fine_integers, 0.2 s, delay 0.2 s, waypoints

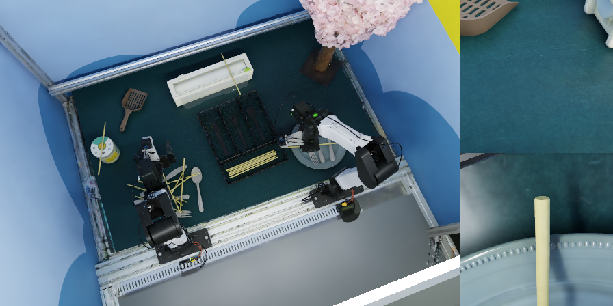R 203 -253 42, 0 -1 -100, 97 -25 0, 15. L 380 291 72, 90 -20 -39, -17 -98 9, 93. Camera -124 168 1364, 28 -10 -95, -33 -94 0
20347,-25263,4212,24757,19186,-143,1451,37974,29133,7230,24806,-1419,16197,9300

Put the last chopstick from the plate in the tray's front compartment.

20625,-25125,2812,24750,19198,-31,1568,37983,29122,7259,24794,-1429,16207,9300
